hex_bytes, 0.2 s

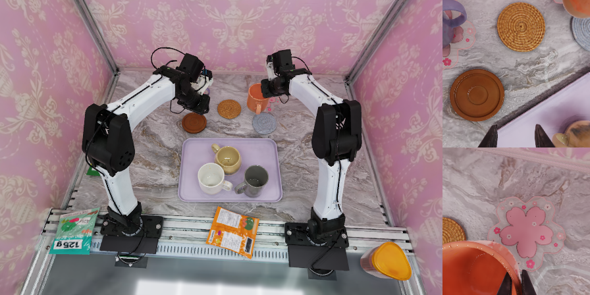R 191 716 673, -11 81 58, 98 0 19, 9. L -71 687 555, 30 91 30, 85 -11 -51, 35. Camera 841, 0 87 49, 100 0 0

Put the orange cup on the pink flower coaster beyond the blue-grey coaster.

8BE8948AC797801899FFF75292F7DD77A78D8A0A06
